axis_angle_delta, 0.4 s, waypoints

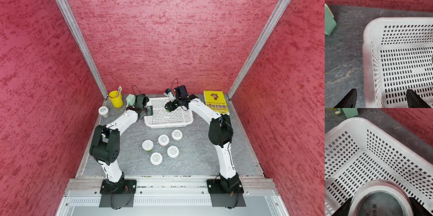R 512 3 143, 47 48 -74, 72 -70 0, 72. L 458 167 143, 65 -13 -75, -4 -99 13, 69. Camera -121 63 891, 63 -1 -78, 0 -100 1

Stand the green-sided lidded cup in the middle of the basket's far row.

right position: 1.3 0.3 -2.4; rotation: 0.17 -0.81 -0.56 2.0; gripper: 6.8
left position: -10.3 -3.0 2.4; rotation: 0.12 0.26 -0.96 32.5; gripper: 9.3
